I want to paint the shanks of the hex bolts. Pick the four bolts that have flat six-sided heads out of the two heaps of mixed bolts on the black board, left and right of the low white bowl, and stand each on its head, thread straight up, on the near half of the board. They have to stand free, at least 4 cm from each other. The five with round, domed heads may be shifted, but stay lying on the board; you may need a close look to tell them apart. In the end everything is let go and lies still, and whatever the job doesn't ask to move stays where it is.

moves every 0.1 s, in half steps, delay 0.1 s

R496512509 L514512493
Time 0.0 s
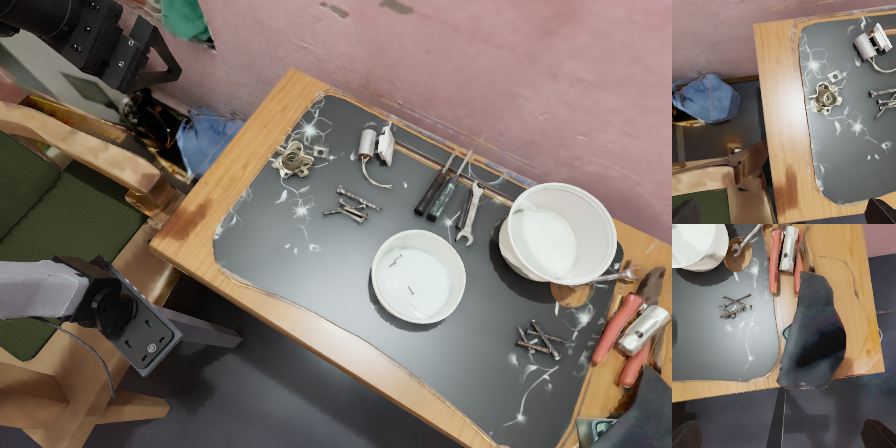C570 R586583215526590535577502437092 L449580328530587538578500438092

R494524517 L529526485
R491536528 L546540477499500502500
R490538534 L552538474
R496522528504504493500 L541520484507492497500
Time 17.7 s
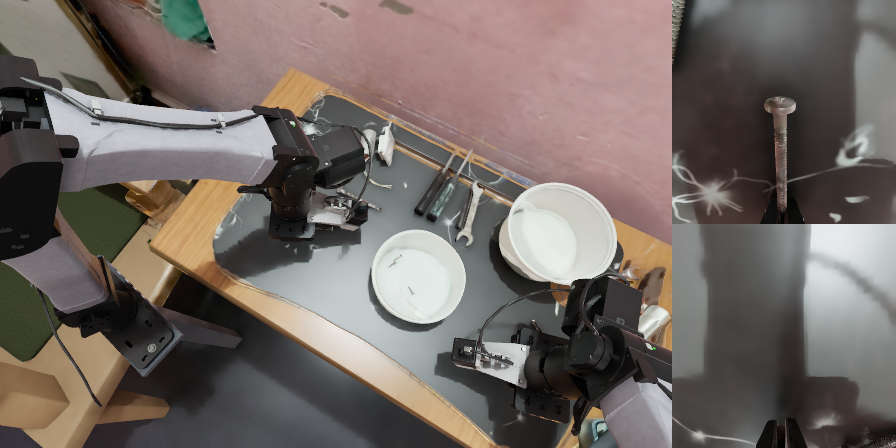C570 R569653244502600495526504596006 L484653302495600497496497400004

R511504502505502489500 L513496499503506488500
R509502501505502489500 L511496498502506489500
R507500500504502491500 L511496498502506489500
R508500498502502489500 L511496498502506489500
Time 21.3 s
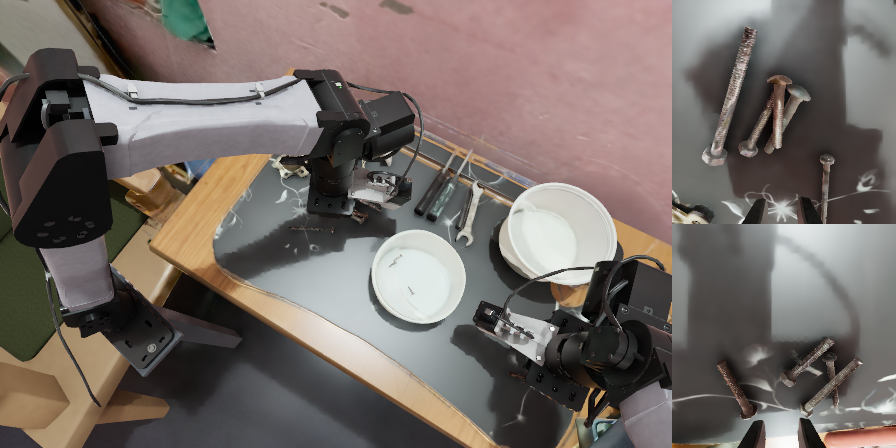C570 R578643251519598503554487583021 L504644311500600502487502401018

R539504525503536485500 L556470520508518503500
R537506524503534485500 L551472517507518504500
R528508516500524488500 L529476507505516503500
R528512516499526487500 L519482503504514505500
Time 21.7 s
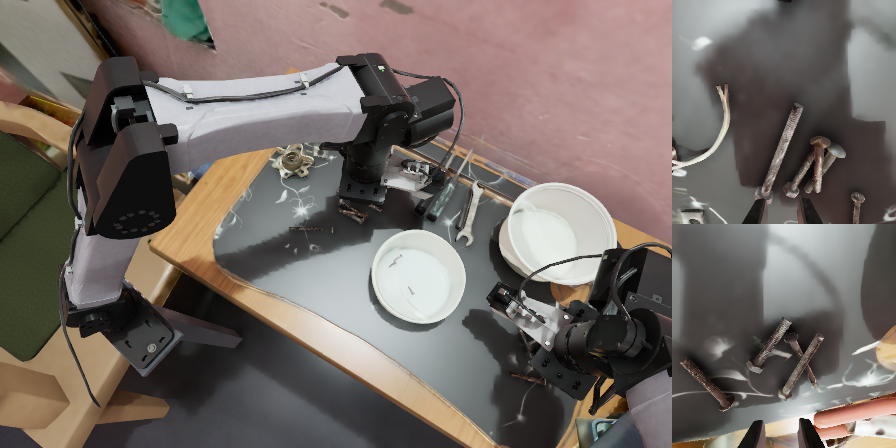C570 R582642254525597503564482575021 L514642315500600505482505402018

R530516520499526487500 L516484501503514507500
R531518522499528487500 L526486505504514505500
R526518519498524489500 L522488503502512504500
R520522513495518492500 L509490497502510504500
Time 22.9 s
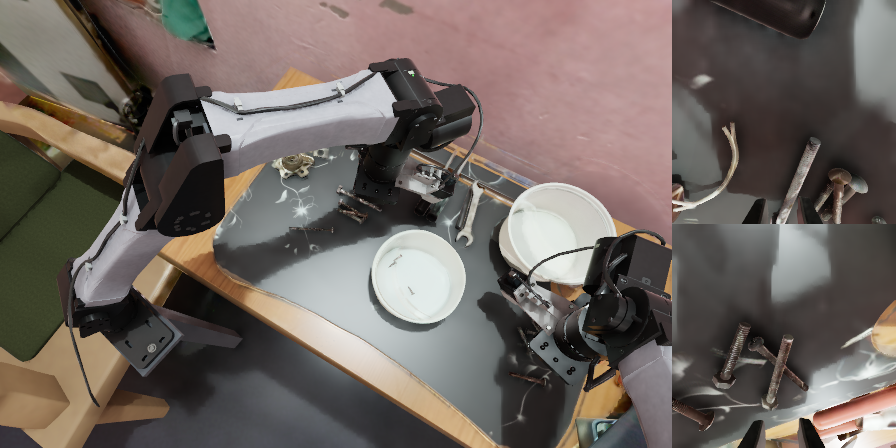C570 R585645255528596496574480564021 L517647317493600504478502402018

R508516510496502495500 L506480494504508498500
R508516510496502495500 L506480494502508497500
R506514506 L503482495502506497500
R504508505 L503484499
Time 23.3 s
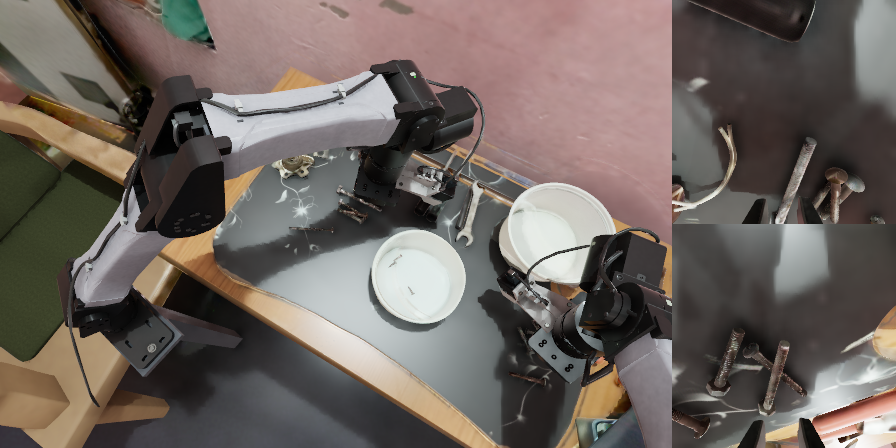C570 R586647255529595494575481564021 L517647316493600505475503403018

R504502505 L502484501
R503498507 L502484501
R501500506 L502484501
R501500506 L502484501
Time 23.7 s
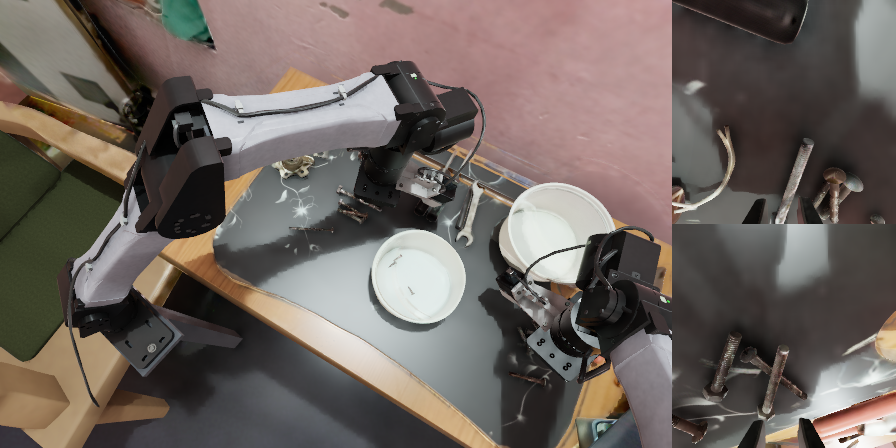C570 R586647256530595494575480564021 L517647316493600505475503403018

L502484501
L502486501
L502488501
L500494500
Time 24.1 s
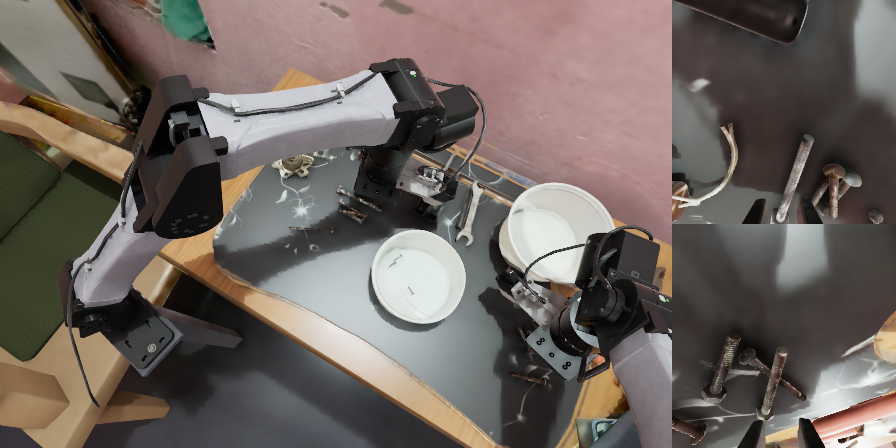C570 R586648256530595494575480564021 L518645316494600505475504403018

hold
hold
L500504500
L500504500
L500504500
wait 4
R497512498496500502500 L499510497498500503500
R492522497493498503500 L499518494
R493528496492498505500 L498524492497500508500
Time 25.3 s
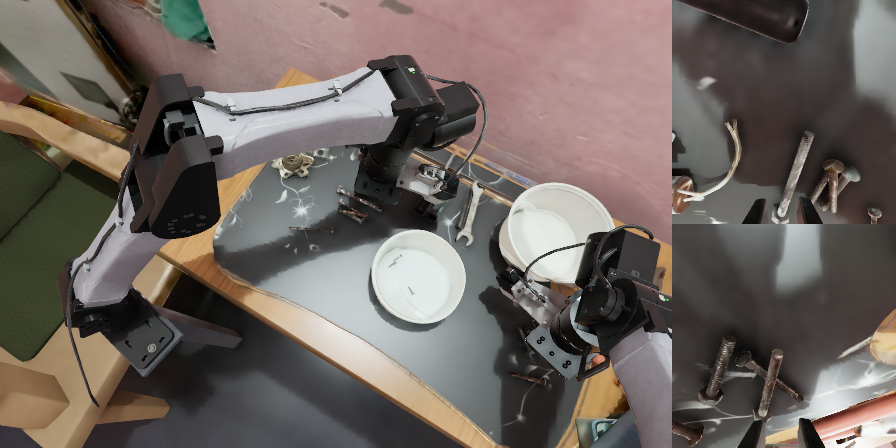C570 R586649256530595493575481564021 L518644316495600505475504403019

R493526493492498505500 L499532490497502508500
R495522492493500503500 L498538489496502509500
R495520492493500503500 L495546492495502511500
R496516495 L494552494494500513500
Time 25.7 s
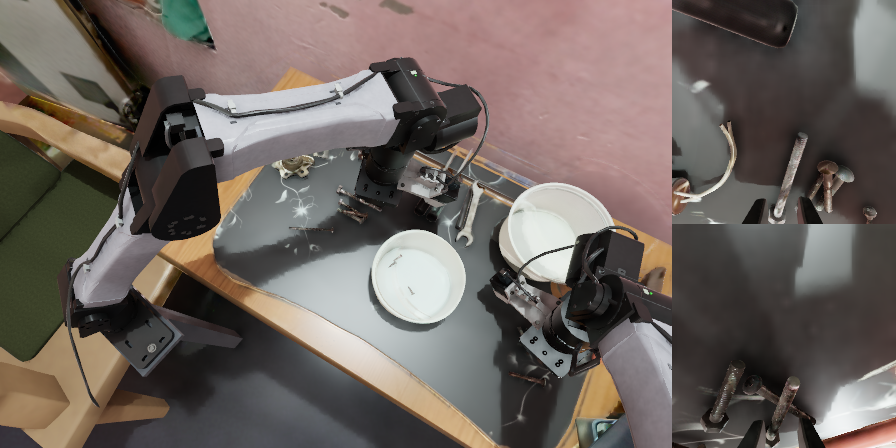C570 R586652256529595490575484565021 L518644315494600505474504404019

R496510495 L492558495494500513500
R498506496 L492556495494500513500
R496504495 L492552495494500513500
R496506495 L493550496495500511500
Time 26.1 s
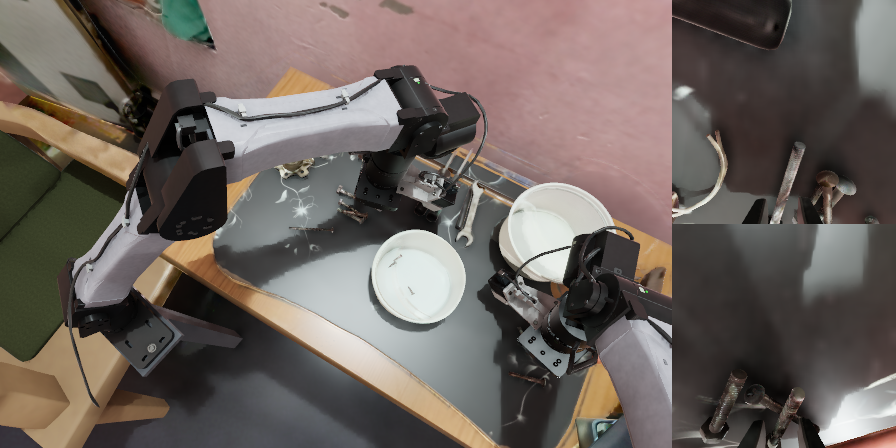C570 R586653256529595490575485565021 L517648315492600504474502404019

R496506495 L492552495494500513500
R496504495 L492550495495500511500
R496504495 L493546496495500511500
R498504496 L493542496496500509500
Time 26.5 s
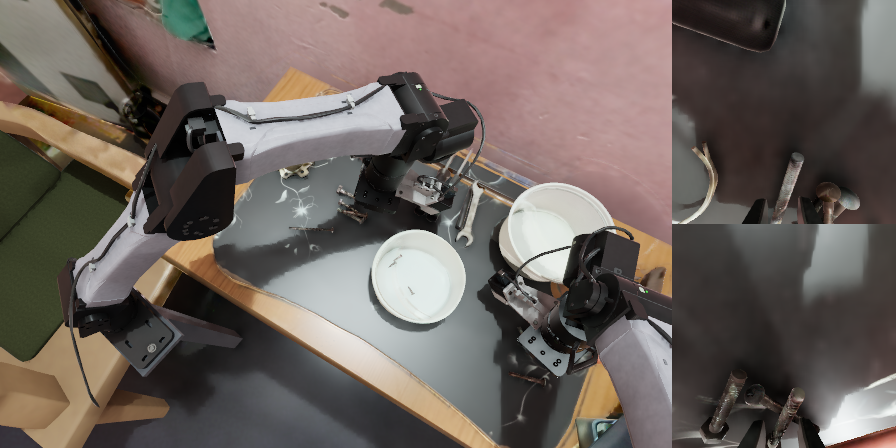C570 R586653256529595490575485565021 L517650315489599503474500404019

R498504496 L493538496496500509500
R498504496 L495536497497500508500
R498504496 L495534497497500508500
R498504496 L495534497497500508500
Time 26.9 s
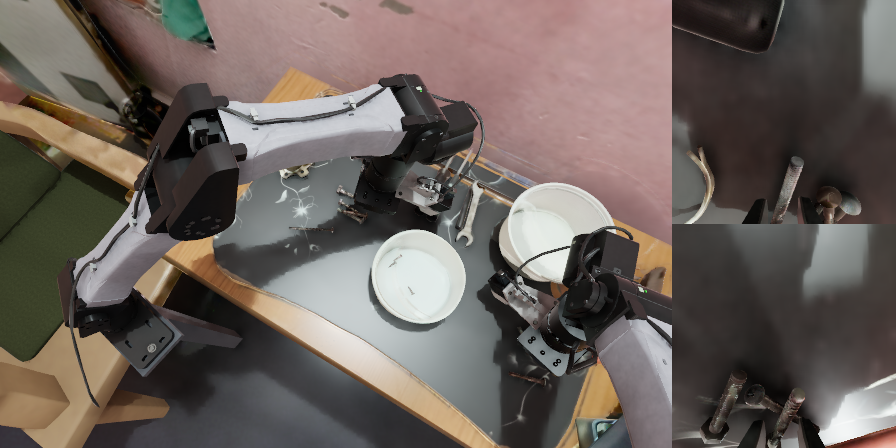C570 R586653256529595489575485565021 L517651314489599503474500404019

R498504496 L495530497497500508500
R498504496 L497518498
R498504496 L498510499
R498504496 L498510499
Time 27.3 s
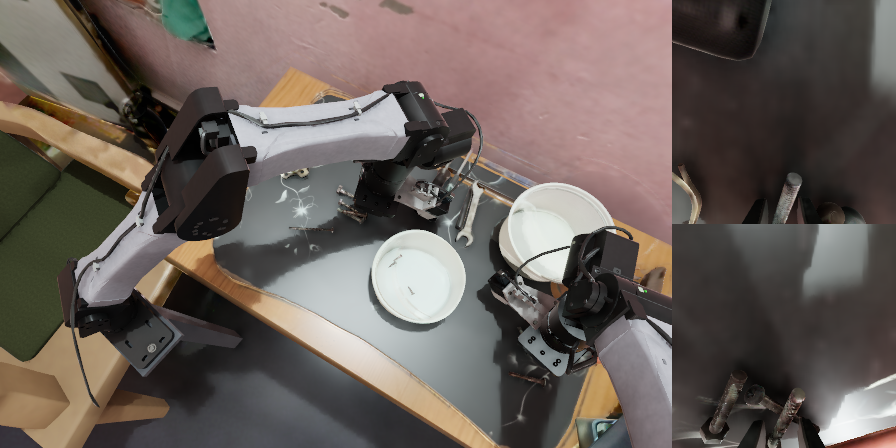C570 R586653256529595489575485565021 L516654314486599502473498404019

R498504496 L498510499
R498504496 L498510499
R498504496499500502494 L498510499499500502494
R498504496499500502494 L498510499499500502494
R498504496499500502490 L500510500499500502491
R496504495499500502491 L501510503500498500492
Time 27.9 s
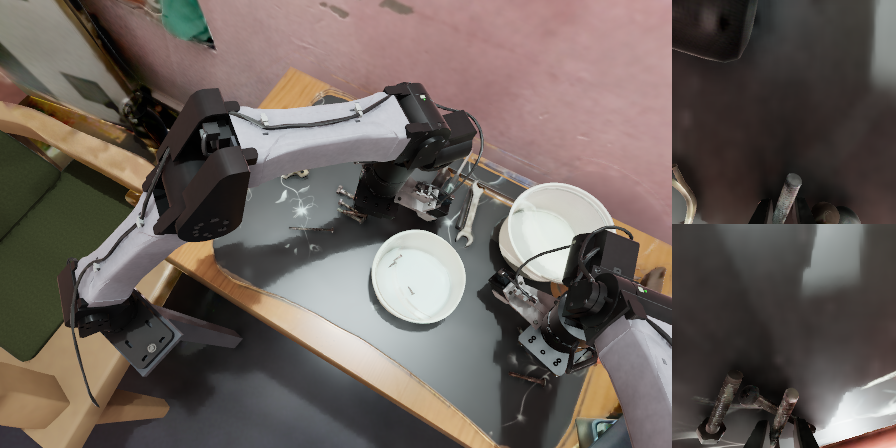C570 R586653256530595490574484565012 L516654313485599502473498404010

R494504494498500503493 L501510506500498500494
R493504493498500503495 L503510507501498498495
R493506493497500505495 L502510508501498498495
R493506493 L502510508501498498495
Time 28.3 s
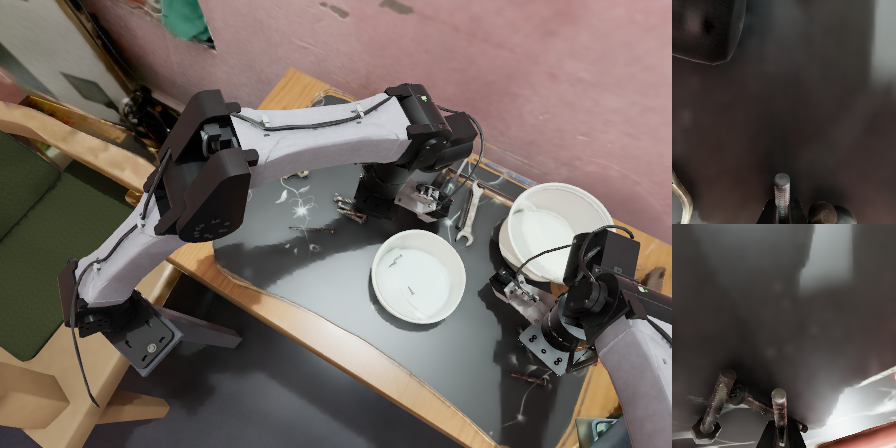C570 R587653256530595490574483565005 L516654313485599502473497404006

R493506493497500505504 L502510508501498498504
R493506493 L501510506
R493480493 L502492504
R493454493 L502472504
R491434492507506504500 L502444504499498497500
R495416497521512501500 L501418506499498494500
R497416498536522500500 L498398499493502486500
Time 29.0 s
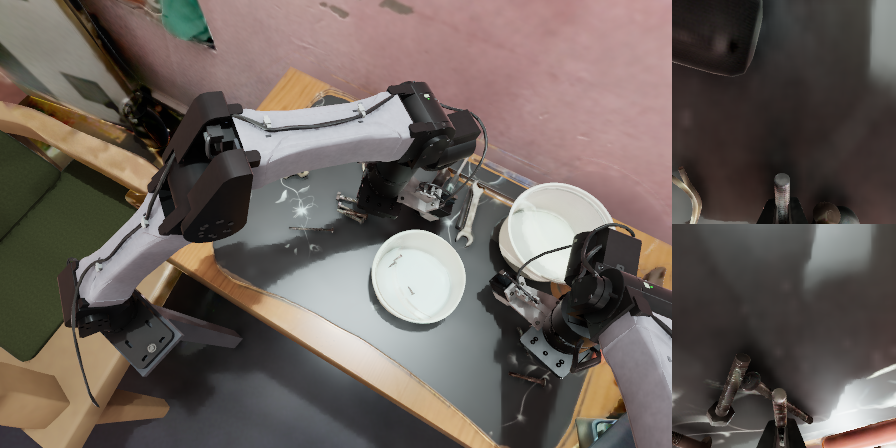C570 R585651254527595486576488564005 L518651314486599502473499404006

R501412498550528497500 L493392493489504476500
R501422496557532497500 L493390488485506469500
R509434501561536494500 L502370487482506457500
R513446506564538494500 L520362484482508448500
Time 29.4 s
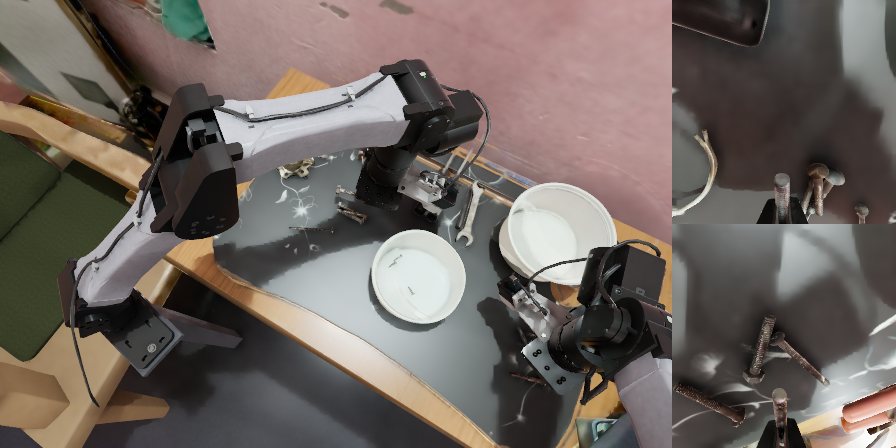C570 R582645250525597497583480551005 L517643314492600498472495404007

R513448509566538493500 L528368482481510445500
R513448513570538491500 L530376479481510445500
R515446517571538489500 L531380477481512445500
R515444521574538489500 L530378476482512443500
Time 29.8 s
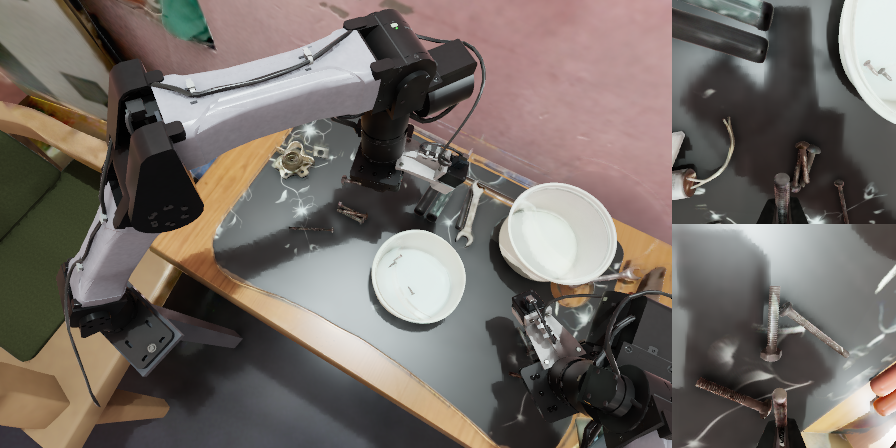C570 R580646244526596511591471531005 L520631312511599489468493405007

R514442523574538489500 L531372477482512440500
R511440527574538489500 L531368477483512439500
R512438529575538487500 L532364476483512439500
R510436533575538487500 L528366468484512437500
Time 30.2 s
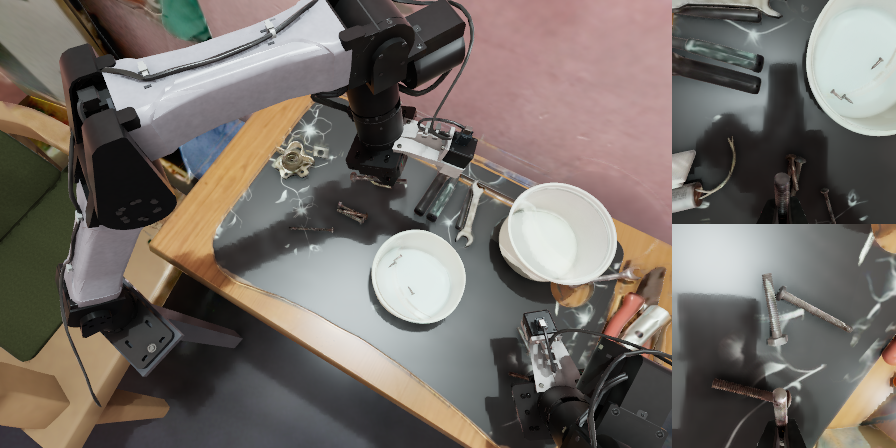C570 R578646241531591527594466507005 L523620310528594480464491407007

R506434535577538488500 L525368459484512437500
R505432537577538488500 L514374445484512437500
R501428539578538486500 L510378437486512434500
R504426538576540485500 L501396432484512432500
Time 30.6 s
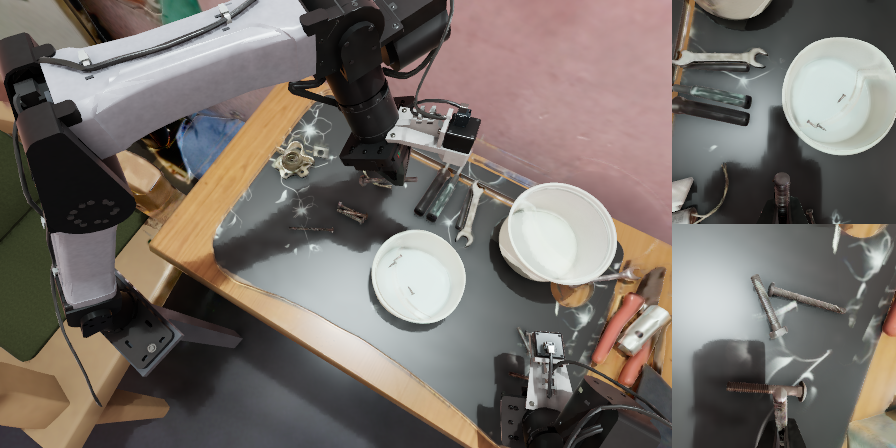C570 R574647239537584540593467484005 L523613304544585471460489409007

R508424536577542484500 L499408428485510431500
R510422535577544484500 L499428435486510429500
R511420534579546482500 L499442442486510426500
R513414532580548483500 L503454459487510425500
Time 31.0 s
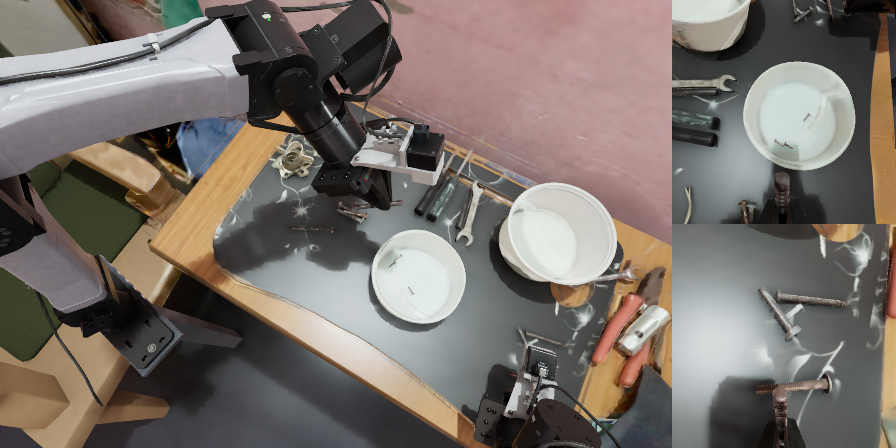C570 R569648240546574550588471463005 L517614294558573463457489411007

R512412529582548484500 L504462472487512425500
R511412527582548484500 L506464487488512423500
R511412524583550487500 L504464501491512422500
R509418523581550489500 L502462501492512421500
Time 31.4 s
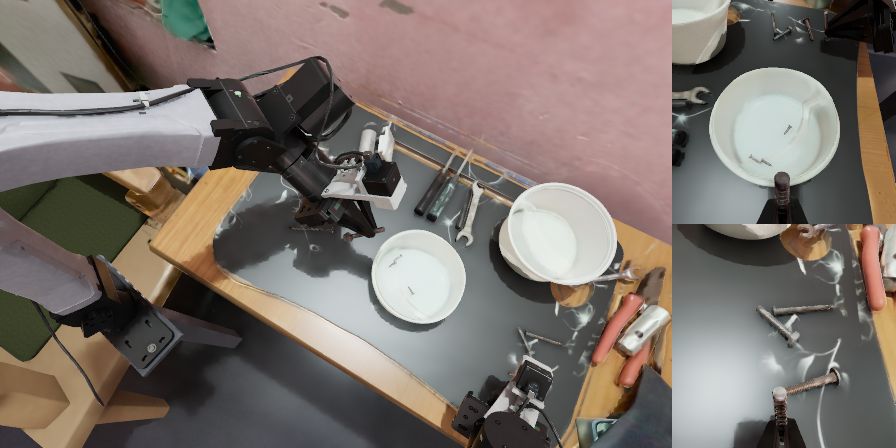C570 R566647241557559557579478443005 L513625290570556455454487412006

R509422515582552491500 L502458501495514420500
R490422515578548491500 L500460500495514420500
R471422515575546491500 L497470501495516423500
R462426533564538494500 L493476500496516428500
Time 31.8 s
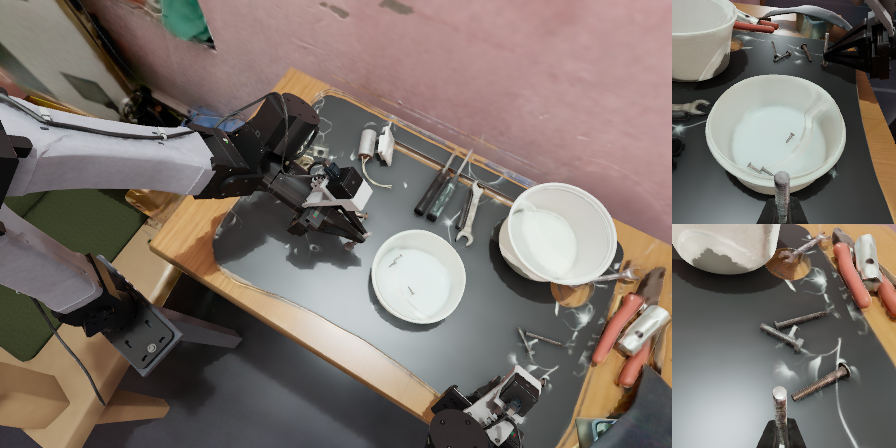C570 R560646243567545559570488429005 L511633291581534452452491413006

R469432544553532496500 L491466499500516433500
R481432552546528499500 L492448497505516437500
R489448546539522499500 L493444496511514447500
R497468534529518500500 L492450495512512460500
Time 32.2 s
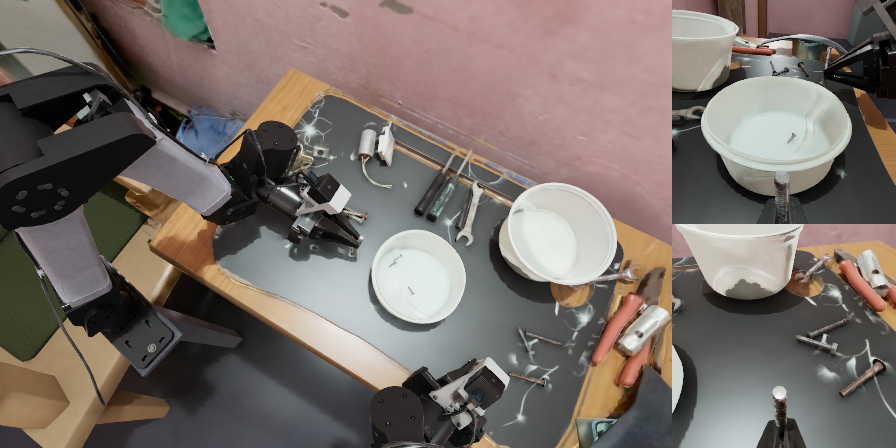C570 R553644250572537559564497423005 L511638291585516449449495414006

R503474525523514498500 L490454493512510470500
R504468524527512499500 L490464493512508474500
R505464522529512500500 L489472495510508480500
R504464519531510501500 L489476495508508484500
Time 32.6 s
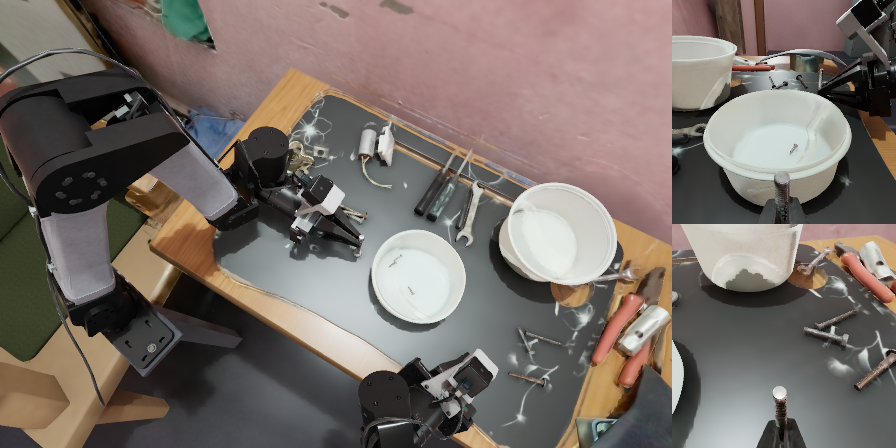C570 R553648250574537556562495422005 L511638291585511448448500415006

R502466518525506502500 L487474494506508487500
R499472516518502502500 L487476494504506491500
R496476514512500503500 L487478494502506494500
R494482513508498505500 L487482494498506496500
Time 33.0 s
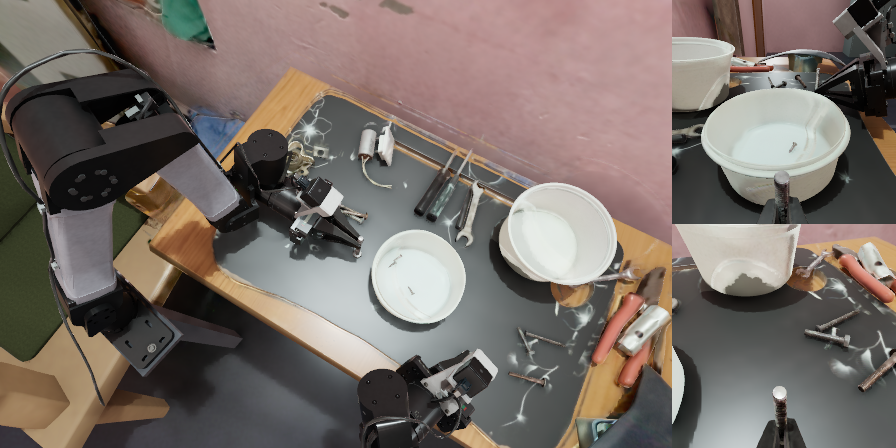C570 R553648251575535556561497421005 L511639291585511448447501415006

R493484515508498505500 L487482494498506496500
R493484515507498504500 L487482494499506497500
R494482513507498504500 L487482494501506496500
R494484513507496504500 L487482494501506496500
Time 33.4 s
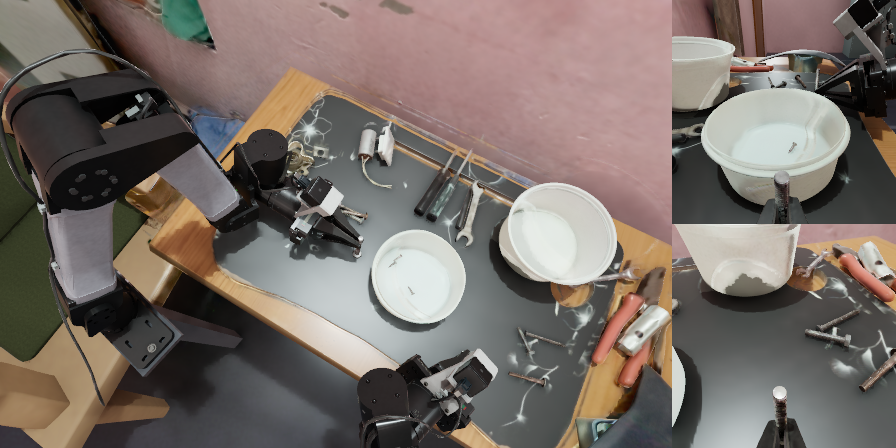C570 R553648251575536556561497421005 L511639291585510448447500415006

R494484513507496504500 L487482494501506496500
R494482513508496503500 L487482494501506496500
R495484511508498503500 L489482495501504496500
R495484511508498503500 L492484495
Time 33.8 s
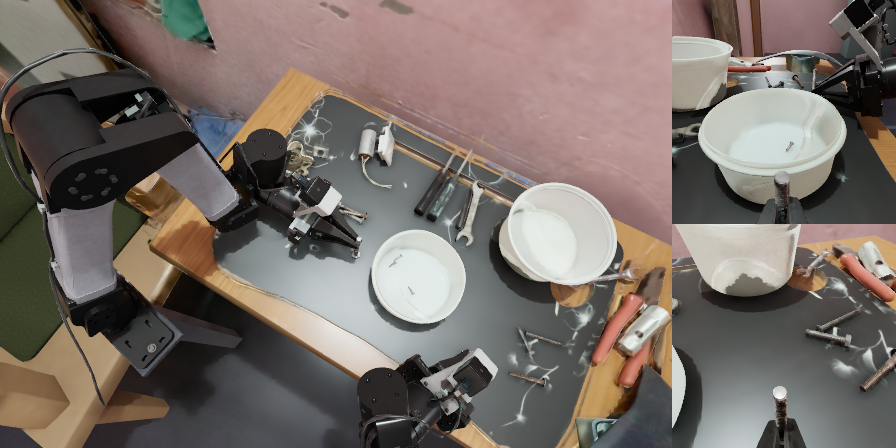C570 R553648251575536556561497421005 L510639291584510446446500416006

R496484509508498503500 L495484497
R496484509506498502500 L498484499
R498486506 L502484501
R503486502506502499500 L503486502503500495500
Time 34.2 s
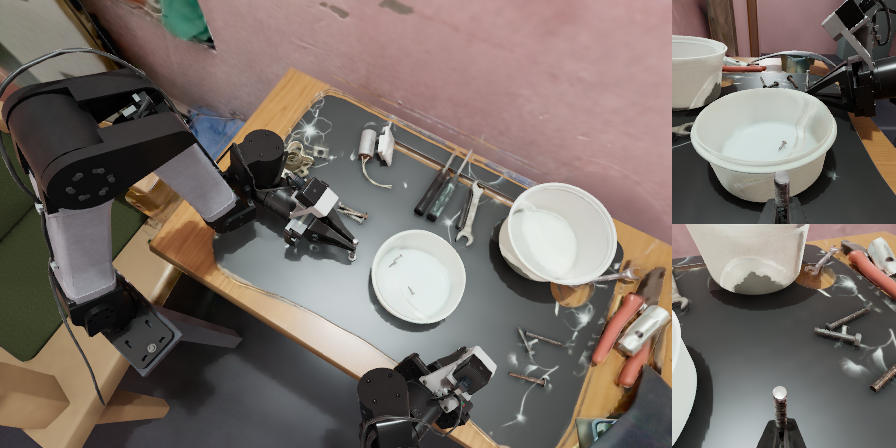C570 R552648253572537559563500423005 L509638290583510445445499416006

R504488501504504498500 L503488502
R504488501 L503492502
R503490499 L503494502
R504494498 L503494502
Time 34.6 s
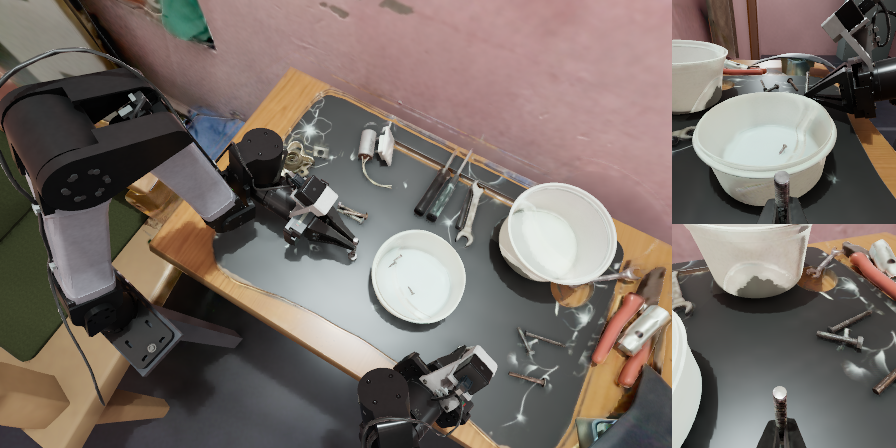C570 R552647253572536559563501423005 L509637290583509445445499416006

R504496498 L503496502
R505498496 L503498502
R505498496
R502500497
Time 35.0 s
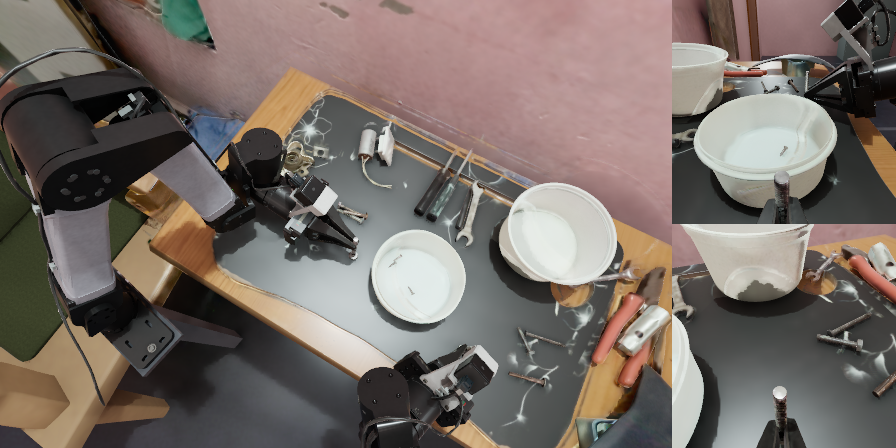C570 R552646253573536559562501422005 L509637290583509445445500416006

hold
hold
hold
hold
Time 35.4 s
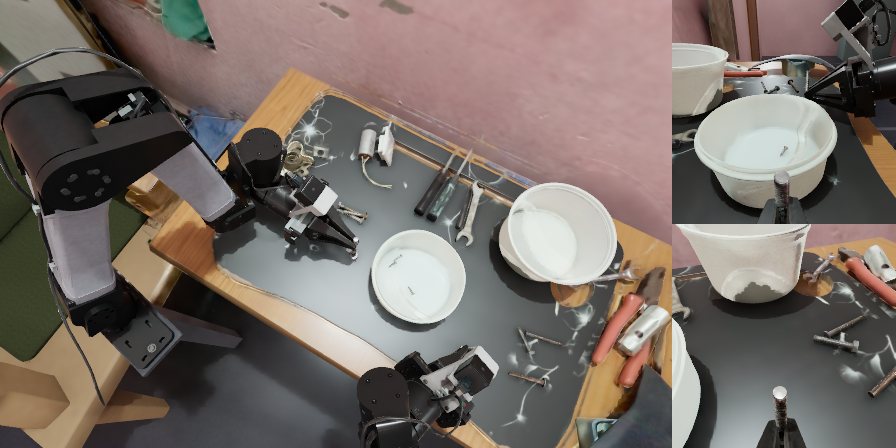C570 R552646253573535558562500422005 L509637290583509445445501416006

R500506500 L502504501
R500510500497500501500 L502508501499500502500
R500514500496500499500 L500514500
R500520500494500498500 L500518500497500505500
R501524498492500497500 L500524500496500507500
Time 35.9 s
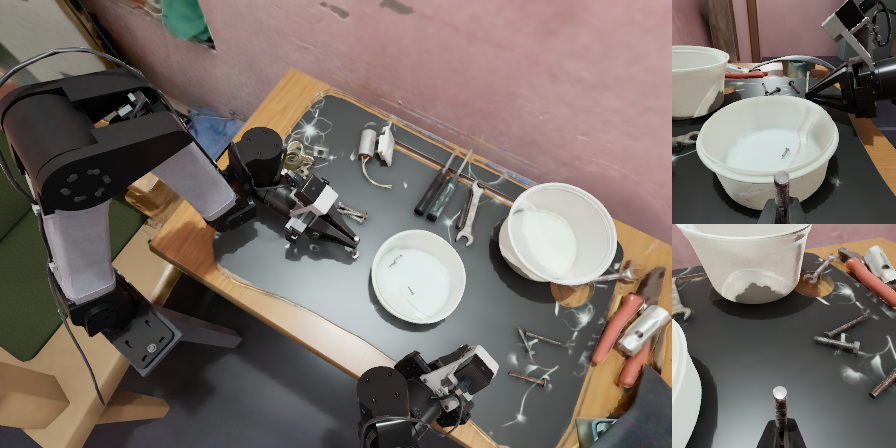C570 R552646253573535558562501422005 L510636290583509445445501416006

R501530496489500498500 L500528500495500508500
R502524497491500499500 L498528499495500508500
R501520498494500498500 L498530499495500508500
R499518497494500498500 L497530498495500508500
